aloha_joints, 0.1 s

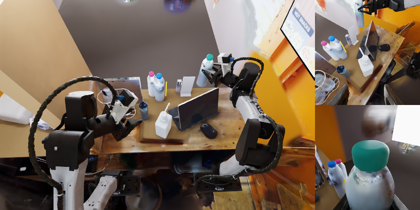R joints -15 93 61 21 -59 -9, 452 -203 279, 71 70 -10, 70 -71 -1, 48. L joints -5 54 87 -78 39 33, 173 110 380, 49 -67 -55, -81 -59 -1, 51. Camera -83 34 894, 49 0 -87, -3 -100 -2
[-0.093, 0.947, 1.526, -1.366, 0.673, 0.569, 0.55, -0.262, 1.626, 1.062, 0.367, -1.036, -0.158, 0.52]

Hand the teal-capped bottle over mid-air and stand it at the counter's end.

[-0.098, 0.949, 1.512, -1.355, 0.633, 0.544, 0.56, -0.330, 1.679, 1.042, 0.468, -0.957, -0.120, 0.06]
